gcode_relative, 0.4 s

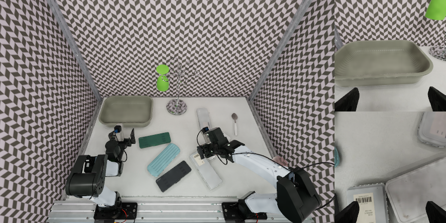R 288 -156 80, 46 19 -87, 37 -93 0, 92. L 381 303 121, 99 -6 -13, -6 -100 2, 93. Camera -117 57 897, 63 0 -77, 0 -100 0

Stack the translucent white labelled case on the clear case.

T1 G91 G1 X-50.3 Y7.7 Z-7.1 A-0.2 B1.4 C4.0 S92.1
